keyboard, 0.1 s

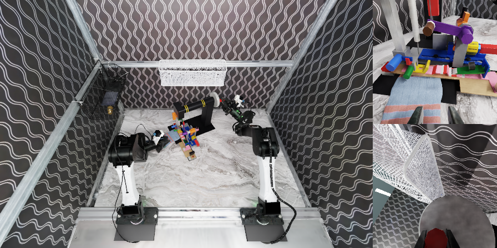R 225 666 729, -69 -36 62, -16 92 35, 19. L -128 847 553, 81 22 54, 55 1 -83, 28. Camera 900, 0 78 63, 100 0 0

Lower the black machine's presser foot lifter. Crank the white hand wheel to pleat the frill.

R> a1 f2 w3 k1 x13 L> x1
